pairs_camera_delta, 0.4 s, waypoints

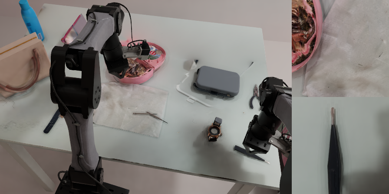R 325 152 848, 1 61 80, -47 71 -53, 36. L -87 -82 943, 13 54 83, 30 78 -56, 21. Camera 843, -1 -58 -81

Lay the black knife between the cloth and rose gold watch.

R: position x=+4 y=+16 z=+35 rotation rx=+1.5 ry=-0.2 rz=-0.4 grip=-1 | L: position x=+0 y=+0 z=-1 rotation rx=+0.0 ry=+0.0 rz=-0.1 grip=-1
